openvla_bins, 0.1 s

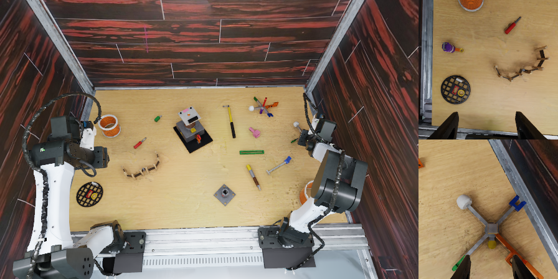R 433 -14 1018, 20 -21 96, 95 27 -14, 43. L -372 68 772, -6 15 99, 99 -8 7, 64. Camera 936, 1 -50 -86

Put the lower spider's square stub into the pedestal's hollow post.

128 128 128 128 128 128 117 128 128 128 128 128 128 177
